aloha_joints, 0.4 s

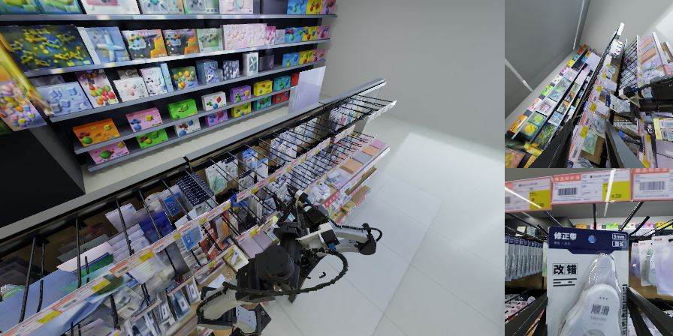R joints 41 30 36 28 31 -22, 213 -157 456, 87 8 49, 8 -100 3, 88. L joints -128 69 121 -32 -68 78, 26 12 637, 51 -85 13, -38 -36 -86, 45. Camera -133 322 1082, 58 -51 -64, -66 -75 0
[-2.240, 1.198, 2.113, -0.564, -1.189, 1.365, 0.48, 0.722, 0.526, 0.633, 0.497, 0.540, -0.381, 0.94]

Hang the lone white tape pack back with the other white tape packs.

[-2.240, 1.198, 2.113, -0.564, -1.189, 1.365, 0.48, 1.144, 0.965, 0.673, 1.214, 0.890, -0.820, 0.51]
